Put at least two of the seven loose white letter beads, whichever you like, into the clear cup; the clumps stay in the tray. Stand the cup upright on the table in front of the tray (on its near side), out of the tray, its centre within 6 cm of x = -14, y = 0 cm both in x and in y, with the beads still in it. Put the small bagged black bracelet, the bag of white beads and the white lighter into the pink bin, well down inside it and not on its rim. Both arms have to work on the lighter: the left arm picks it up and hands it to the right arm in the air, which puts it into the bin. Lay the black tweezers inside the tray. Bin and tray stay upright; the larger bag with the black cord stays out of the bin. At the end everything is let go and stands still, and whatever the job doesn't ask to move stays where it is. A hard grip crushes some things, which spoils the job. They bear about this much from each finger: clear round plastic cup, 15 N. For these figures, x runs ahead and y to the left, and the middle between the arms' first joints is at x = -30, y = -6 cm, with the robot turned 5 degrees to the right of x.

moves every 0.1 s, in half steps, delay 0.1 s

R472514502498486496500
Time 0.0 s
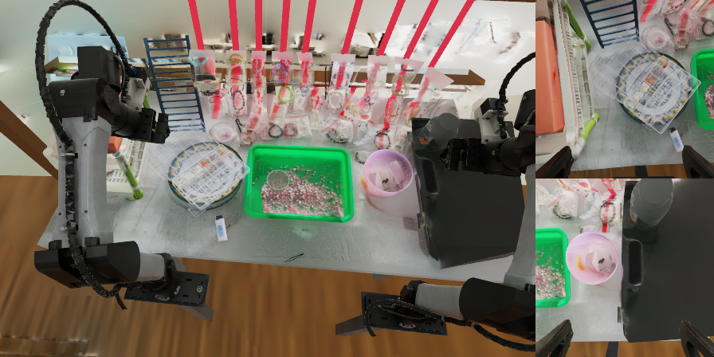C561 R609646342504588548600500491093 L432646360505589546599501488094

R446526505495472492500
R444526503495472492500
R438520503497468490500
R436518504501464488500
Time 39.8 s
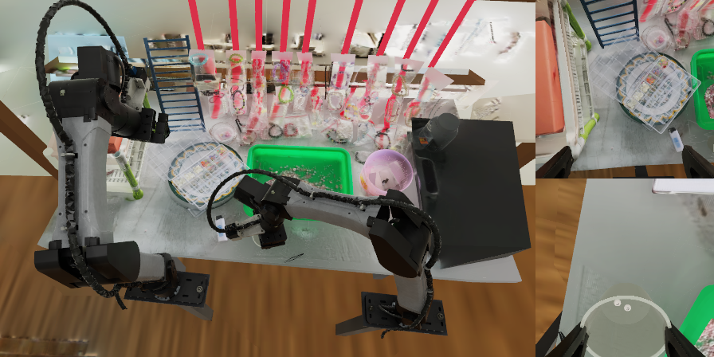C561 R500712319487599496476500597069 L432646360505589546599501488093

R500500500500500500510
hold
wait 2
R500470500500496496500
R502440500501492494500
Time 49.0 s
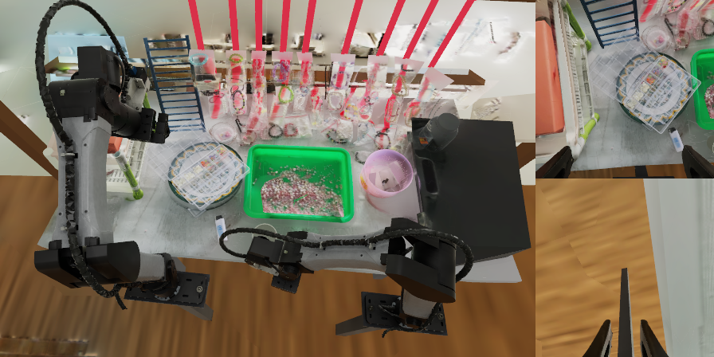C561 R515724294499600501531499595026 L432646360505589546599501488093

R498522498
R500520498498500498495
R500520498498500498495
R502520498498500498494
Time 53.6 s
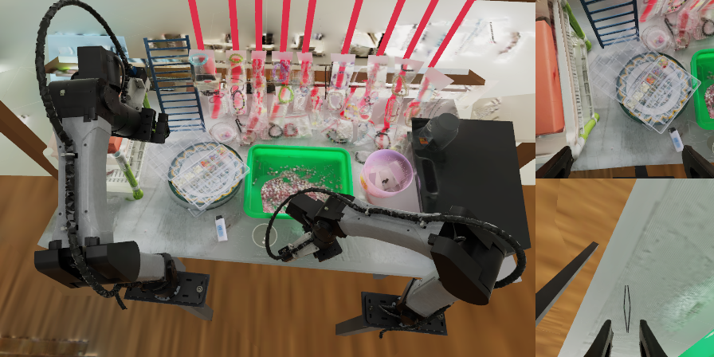C561 R536714311501600499462502592025 L432646360505589546599501488093

R504492504
R502492504
R502492502
R502494500
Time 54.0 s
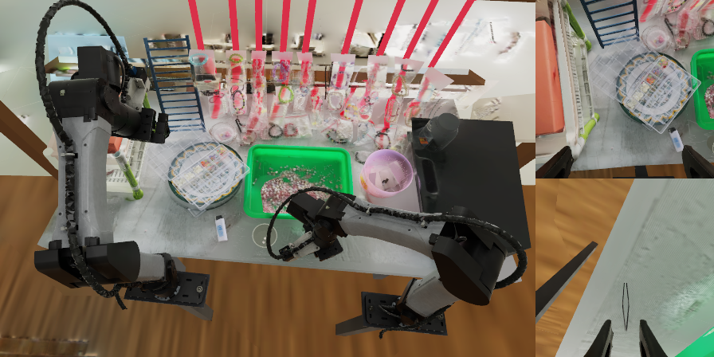C561 R537714311501600499461501592025 L432646360505589546599501488093

hold
hold
hold
hold
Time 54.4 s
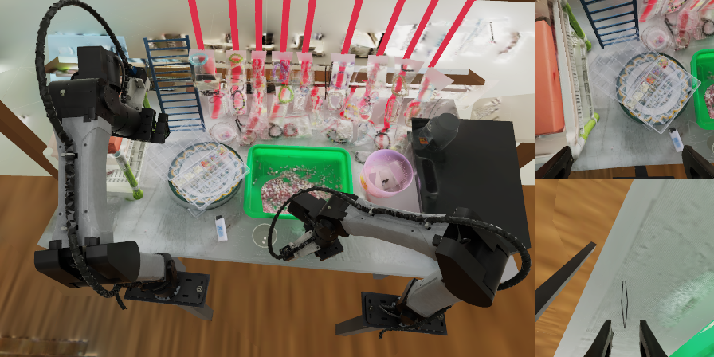C561 R537713311500600499460500592025 L432646360505589546599501488093

R504506500500498498500
R504512500
R506514499
R502518502
R498520504502498500500
R497516506
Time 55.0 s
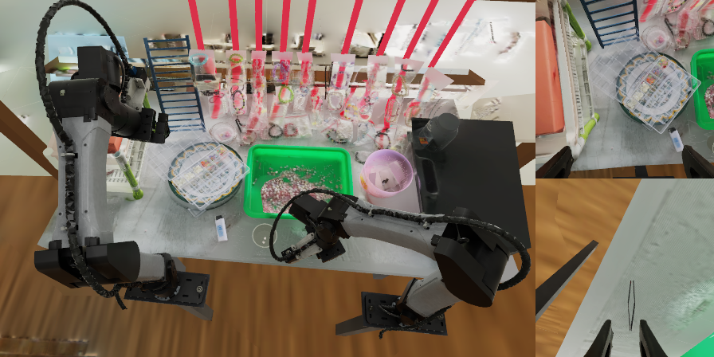C561 R538715310501600498460502591025 L432646360505589546599501488093

R495518506
R495522506
R497522506
R497526506
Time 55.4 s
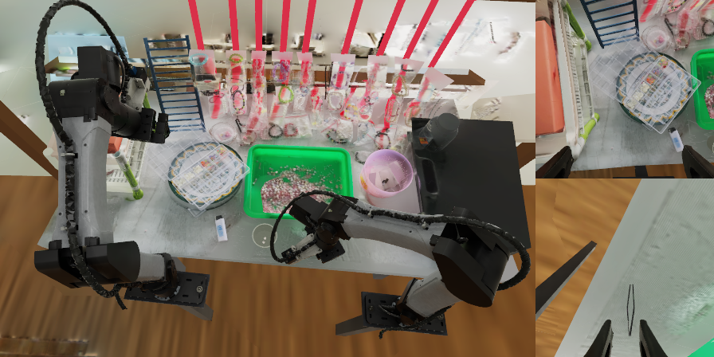C561 R538716310500600499459501591025 L432646360505589546599501488093

R497528506
R498526504
R498526504
R498528504
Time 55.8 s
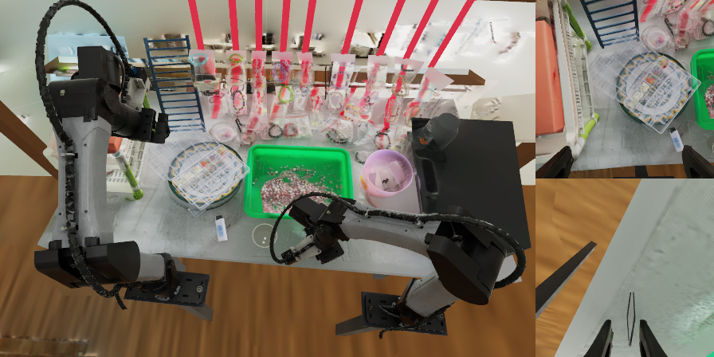C561 R538718310500600499459501591025 L432646360505589546599501488093

R498526504
R500500500500500500500
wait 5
R500500500500500500495
R500500500500500500495
R500500500500500500494
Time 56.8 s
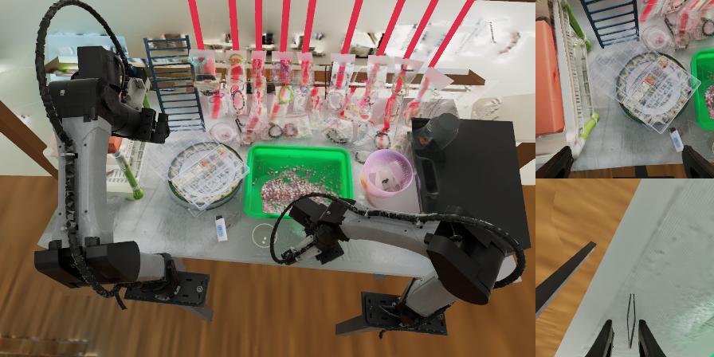C561 R538718310500600499459501591022 L432646360505589546599501488093

R500500500500500500494
R500500500500500500494
R500500500500500500494
R500500500500500500495
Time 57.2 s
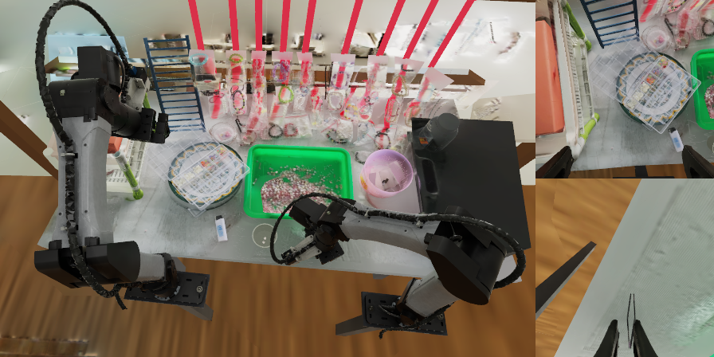C561 R538718310500600499459501591014 L432646360505589546599501488093

R500500500500500500495
R500500500500500500495
R500500500500500500495
R500500500500500500495
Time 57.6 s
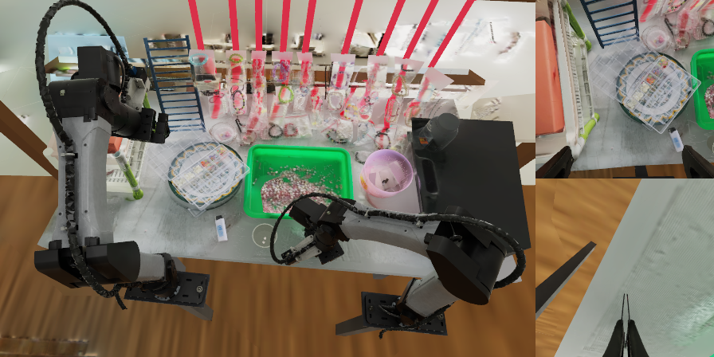C561 R538718310500600499459501591005 L432646360505589546599501488093

R500500500500500500495
hold
R500500500500500500507
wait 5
R500462500
R500424500
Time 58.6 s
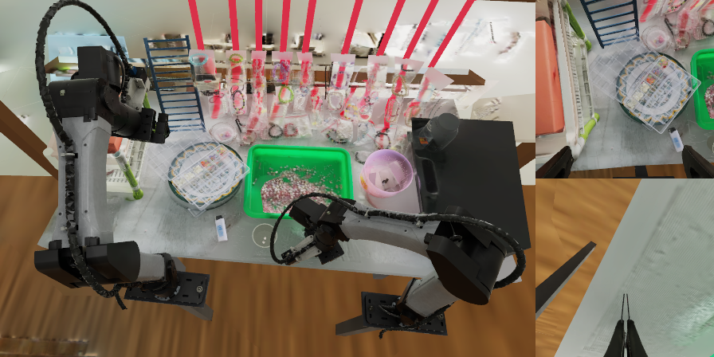C561 R538718310500600499459501591004 L432646360505589546599501488093

R492396527500504500500
R483386554502508502500
R484424572498514498500
R492464571493516493500
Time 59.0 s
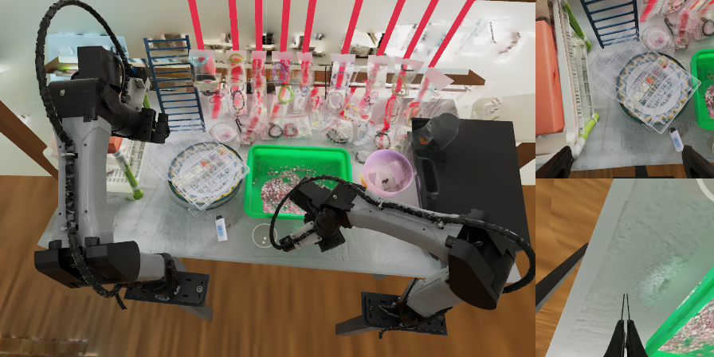C561 R535703317496600503462496592004 L432646360505589546599501488093

R492496569491516489500
R496504545491510491500
R487498553496510496500
R483494564498512498500
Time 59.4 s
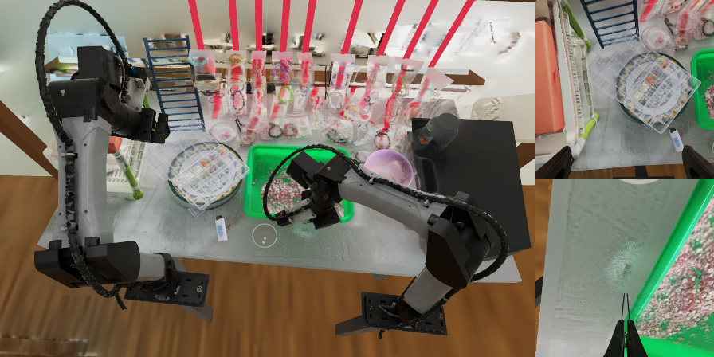C561 R534701328499600500470500595004 L432646360505589546599501488093

R477494582498514498500
R481500562498512498500
R485512556498512496500
R485522558496514496500
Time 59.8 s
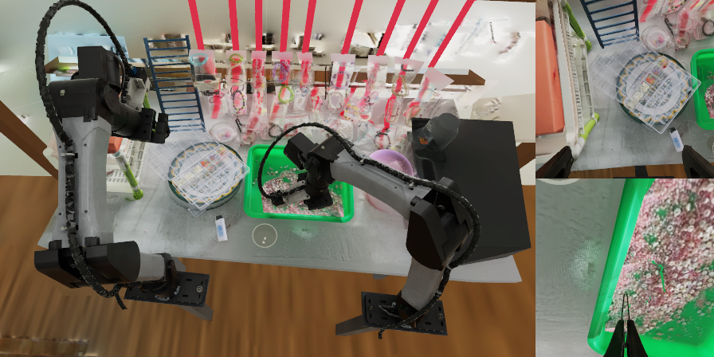C561 R531700339499600501477499597004 L432646360505589546599501488093

R482526566496516496500
R488542551498512498500
R494550523498508498500
R493550507
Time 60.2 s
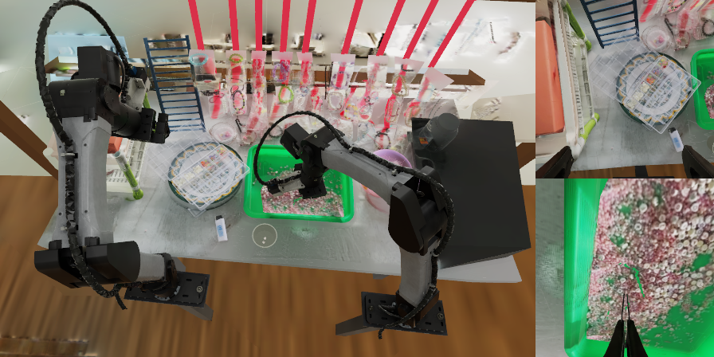C561 R530704348500600500482500598004 L432646360505589546599501488093

R493554507
R491548507
R491544507
R492538505
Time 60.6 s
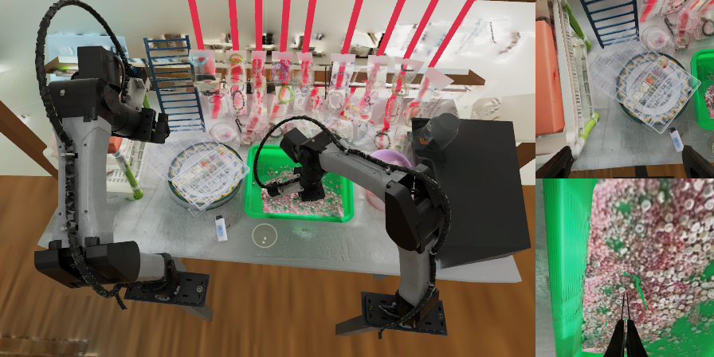C561 R530709348500600499482501598004 L432646360505589546599501488093

R492538505
R494538503
R494538503
R494538503
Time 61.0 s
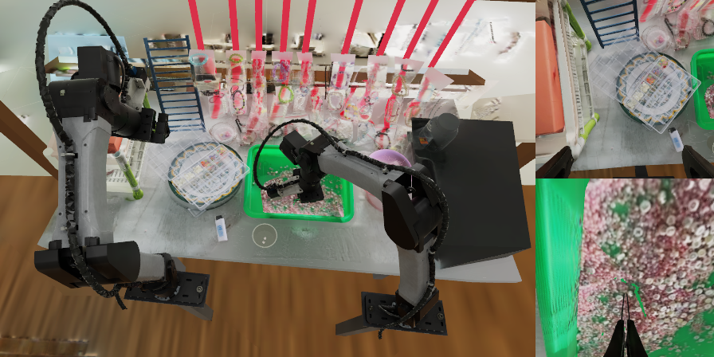C561 R529712348500600500482500598004 L432646360505589546599501488093

R494534503
R494528503
R496524500
R496520500
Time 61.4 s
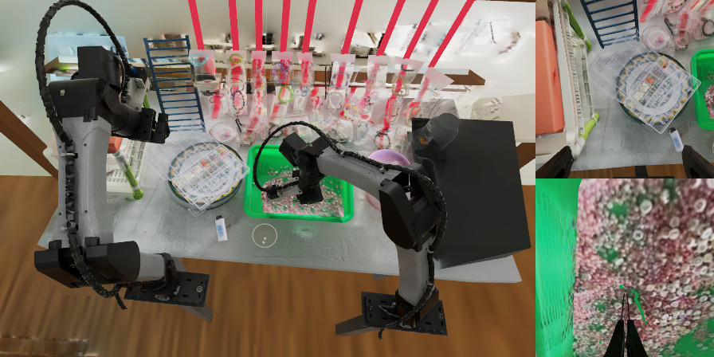C561 R529714349499600500482500598004 L432646360505589546599501488093

R498520498
R498518498
R498510498
R498504500
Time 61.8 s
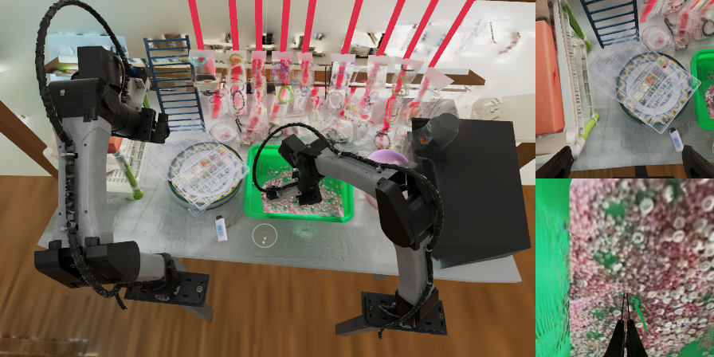C561 R529716349500600499483501599004 L432646360505589546599501488093

hold
hold
R500500500500500500520 L515522487504496500500
R500500500500500500520 L528544472506492499500
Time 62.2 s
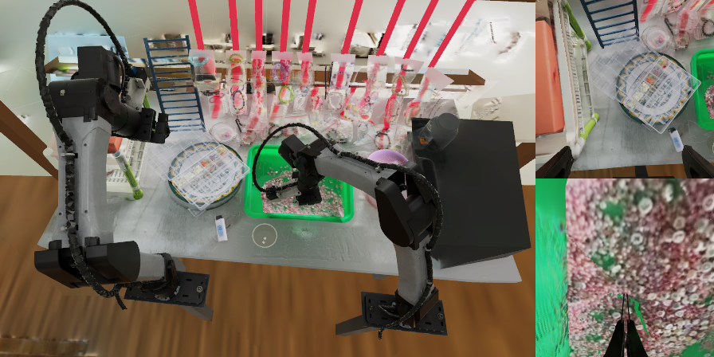C561 R529717349500600499484501599008 L433646360505589546599501488093

R500500500500500500512 L537558461510490501500
R500474500 L535550463516484501500
R500450500 L532546473520480502500
R500428500 L528548477520478500500
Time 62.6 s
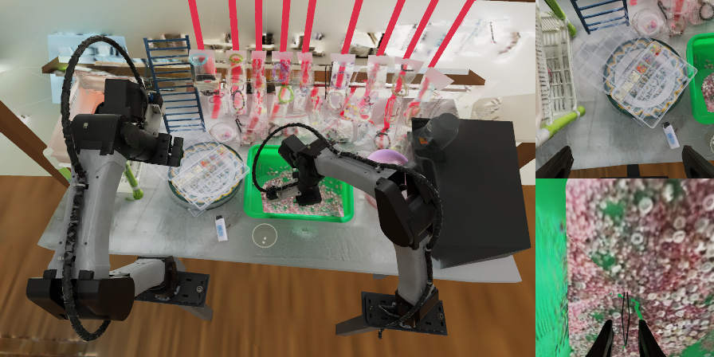C561 R529716349500600499484501599023 L440657351505588547599500488093

R498418500499498508500 L526552480518476500484
R502420496497498514500 L524552480520474500484
R503422488496496520500 L526550480520474500491
R503422492496494528500 L526552478520474500484
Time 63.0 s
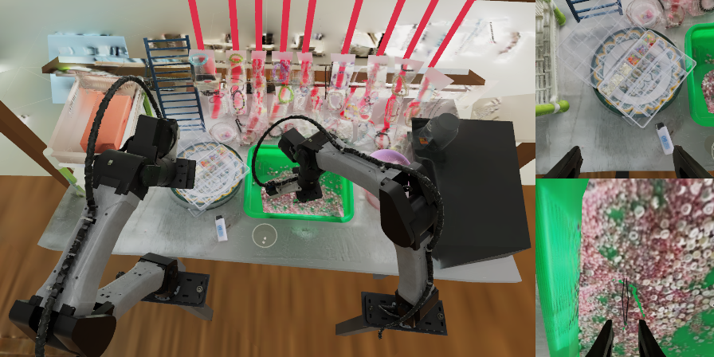C561 R529710349499600497484503599023 L448668344503586551600502492078

R499422494497494536500 L524550478520472500484
R497428490495492539500 L522552478520470498491
R497434484493490539500 L520552478520468498483
R494440480493488541500 L518552478522466498484
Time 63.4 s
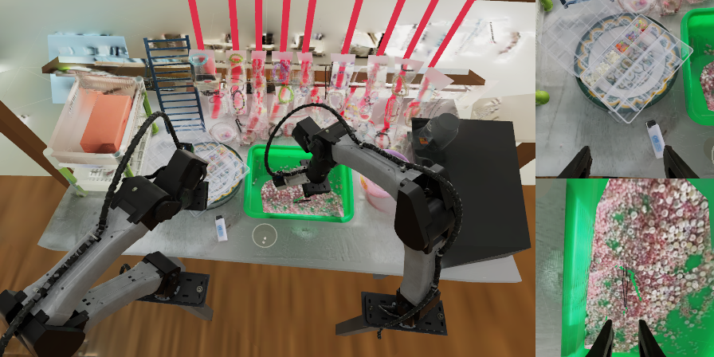C561 R530702349485599494484503599023 L455678337500583556600503495058

R494440480493488541500 L518552476522466498492
R492436483496488543515 L518552476522466498500
R491432485496490543515 L518552476522464498500
R490434483496490543508 L518554476522464498500
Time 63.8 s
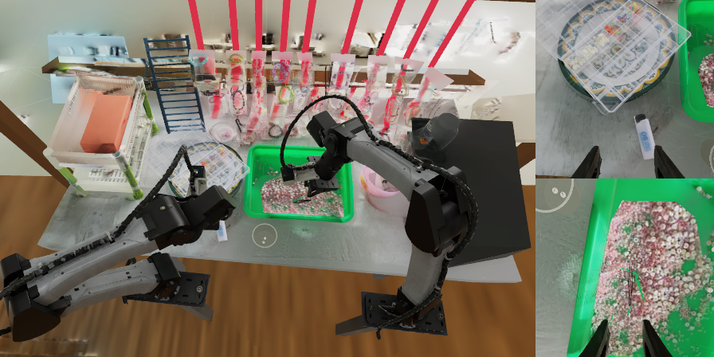C561 R531698348469595489482505598034 L462688330497580560600502501047

R490434481496490543516 L518556476524466496500
R492434479496488543516 L518556476526466494500
R494432478496488543508 L518554478528468494500
R494428476494488547500 L513556487526470494500
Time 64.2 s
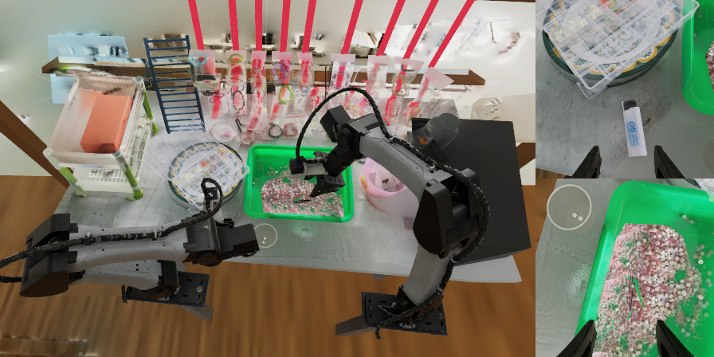C561 R531692348454587486479505598053 L468700323490577563599504511047

R496426474494490547500 L504552496523474492500
R494430474496490543500 L496542502519480492500
R494428472496490545500 L495520506516488495500
R494428472496490545500 L495504508514494497500
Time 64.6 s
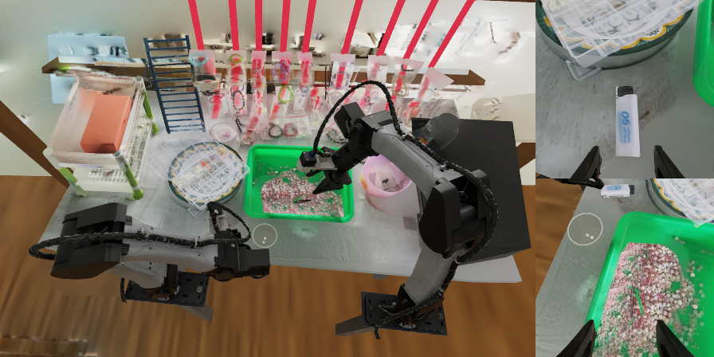C561 R531687347439577481477505597053 L470709320485573566598501521047

R496430474496490543500 L489494511512496501500
R496440476499492532500 L485494509511498507500
R494444476499492530500 L481494510509500509500
R494446478498494528500 L481494508509500511500
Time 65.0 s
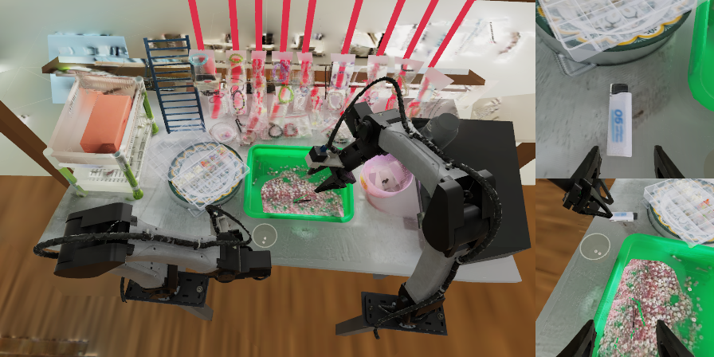C561 R531682346429567477474505596053 L472710321486573567597496524047

R496444480498494528500 L481494508509500509500
R498444482498496528500 L484496505505500510500
R498446482498496528500 L486496503503500508500
R499448484500496526500 L492498501
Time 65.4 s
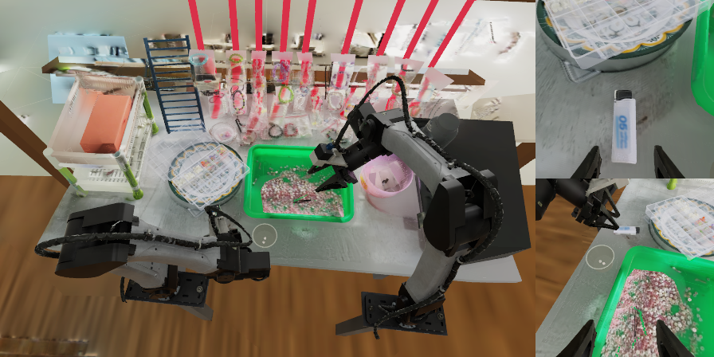C561 R531679345424560475472504596053 L470709322484570570597498524047

R499456484500496520500 L494500499
R497462486501496516500 L498500498
R497466488501498512500
R497468490501498510500
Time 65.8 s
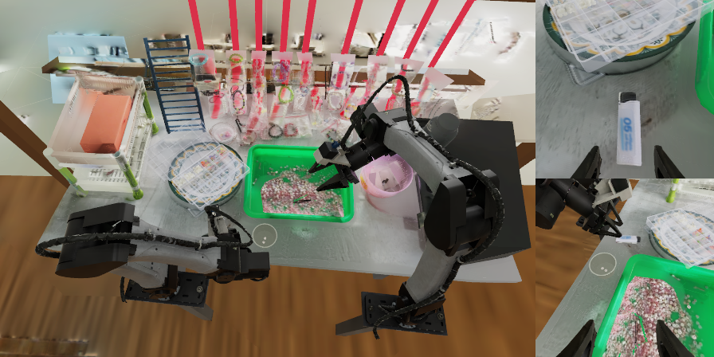C561 R531677344421555474470503595053 L469709322483569570597500524047

R499470490501498510500
R499470492501498508500
R499472494503500508500
R500476498505500506500
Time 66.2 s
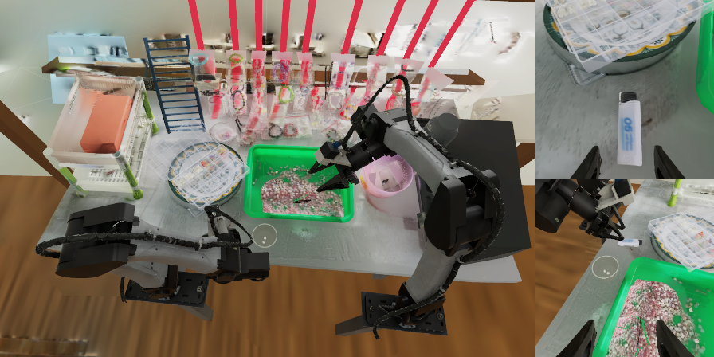C561 R531675343420553472470504595053 L469709322483569570597500524047

R500482498
R500488500
R500494500
hold
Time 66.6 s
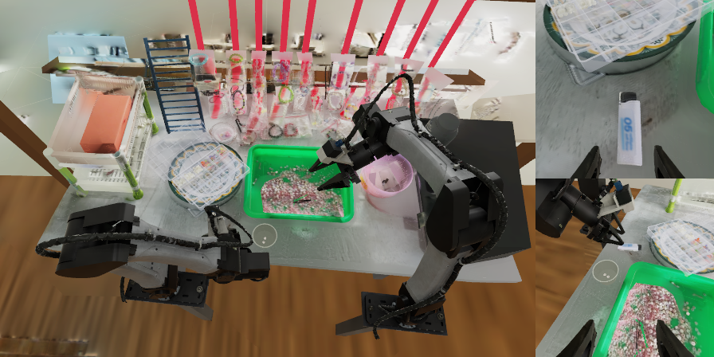C561 R531673343418551473470501595053 L469709322483569570597500524047

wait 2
L502506500
L504512498
L506514497
L506518497500502498500
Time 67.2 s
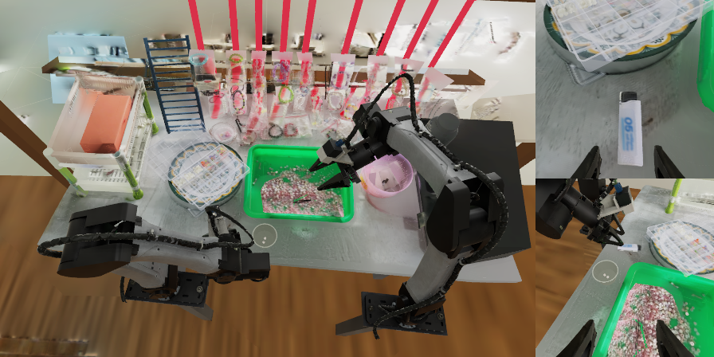C561 R531673343418551473470501595053 L469709321482569570597501524047

L506520497
L506520497
L506520499
L506520499
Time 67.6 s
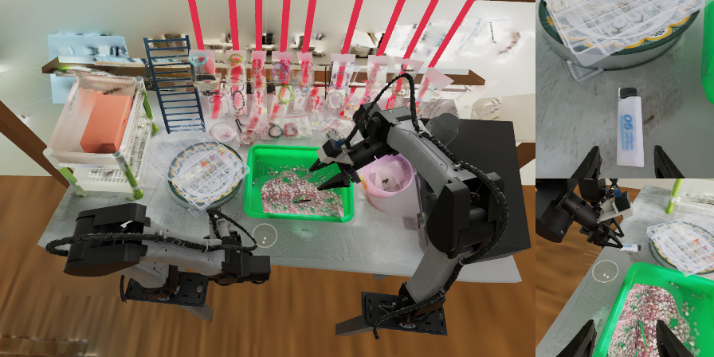C561 R531673343418551473470501595053 L469712321482569570597502523047

L506516499
L506518499
L506520499
L504518500
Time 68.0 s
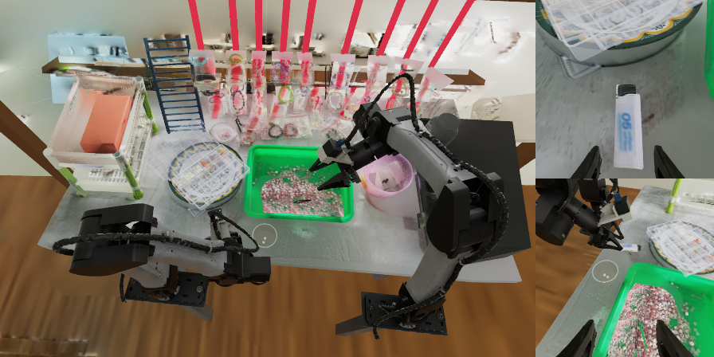C561 R531673343418551473470501595053 L470714321482569570597502523047

L504518500
L504518500
L504518500
L504518500
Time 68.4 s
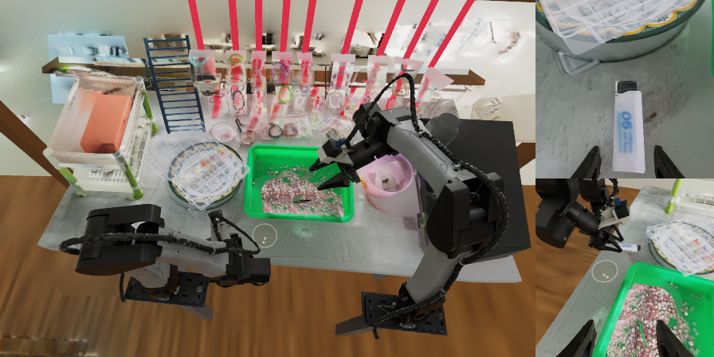C561 R531673343418551474470501595053 L469716321482569570597502523047

L504520500
L504516500
L500500500500500500500
L500500500500500500500
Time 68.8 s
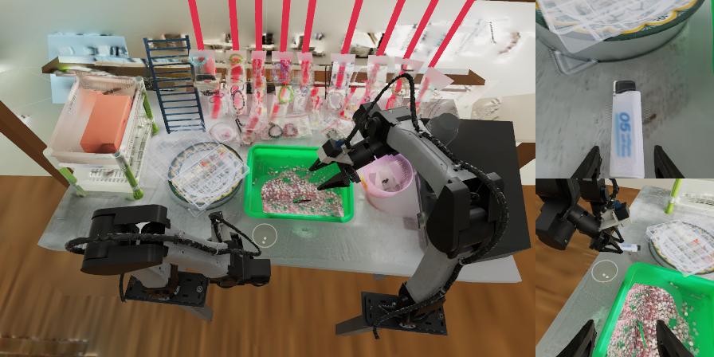C561 R531673343418551474470501595053 L470717322483568572597500523047

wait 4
L500500500500500500495
L500500500500500500495
L500500500500500500490
L500500500500500500490
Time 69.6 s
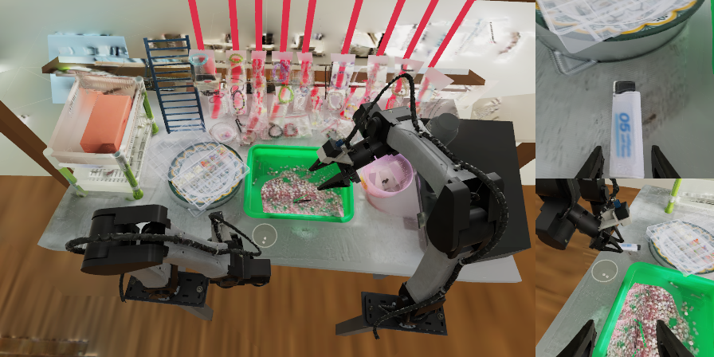C561 R531673343418552474470501595053 L470717322483567572597500523040

L500500500500500500490
L500500500500500500490
L500500500500500500490
L500500500500500500490
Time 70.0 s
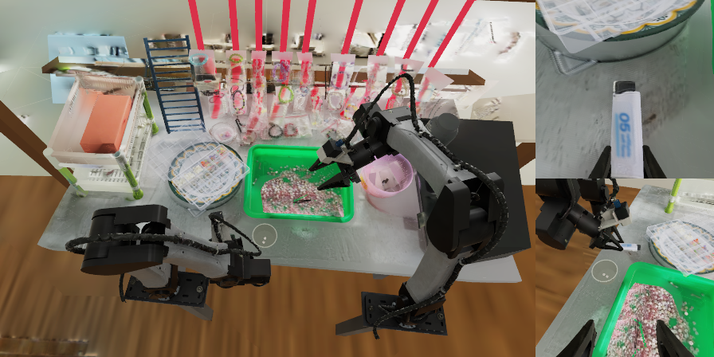C561 R531673343418552474470501595053 L470717322483567572597500523026

L500500500500500500490
L500500500500500500495
L500500500500500500495
L500500500500500500495
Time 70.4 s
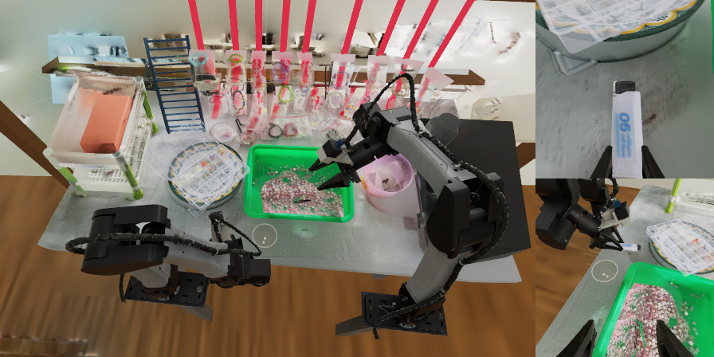C561 R531673343418552474470501595053 L470717322483567572597500523025

L500500500500500500505
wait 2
L506472497
L512444495
L528408504
L537388513
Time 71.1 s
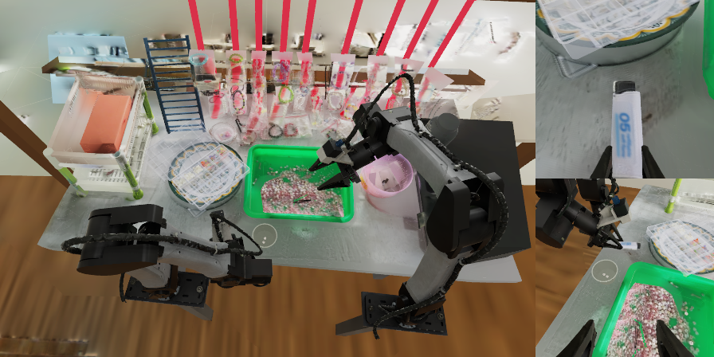C561 R531673343418552474470501595053 L472713321483567572597500522025

L532406517500512502500
L520430518503524508500
L512454517505538510500
L522462520508548505500
